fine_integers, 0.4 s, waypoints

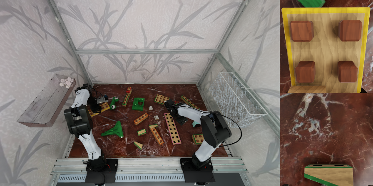R 317 -265 62, 28 -50 -82, -87 -50 1, 84. L 373 391 103, 6 -12 -99, -84 -54 1, 63. Camera -116 56 886, 64 0 -77, -1 -100 -1
31707,-26477,6156,23724,-13700,7311,8391,37327,39124,10316,26806,-14721,1781,6281

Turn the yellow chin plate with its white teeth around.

31727,-26487,6186,23700,-13695,7335,8340,43231,40073,10430,30586,-5954,2085,2202
